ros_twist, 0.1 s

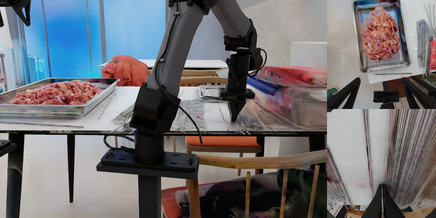R 321 -425 14, 4 4 -100, 11 -99 -3, 3. L 278 268 305, 47 -2 -88, -2 -100 1, 92. Camera -524 -353 262, 95 17 -26, 18 -98 0

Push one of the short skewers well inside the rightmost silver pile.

right_twist: {linear: {x: -0.020, y: -0.001, z: 0.000}, angular: {x: 0.00, y: 0.00, z: 0.00}}
right_gripper: {position: 0.003}
left_twist: {linear: {x: 0.000, y: 0.000, z: 0.000}, angular: {x: 0.00, y: 0.00, z: 0.00}}
left_gripper: {position: 0.092}
